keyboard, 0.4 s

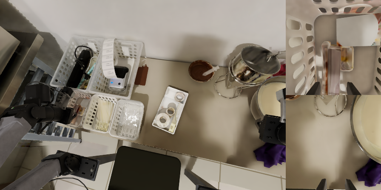R 323 467 70, 9 91 40, 98 0 -20, 26. L -394 615 151, 0 97 24, 96 6 -26, 36. Camera 671, -9 93 35, 100 10 0

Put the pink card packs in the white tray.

L> x1
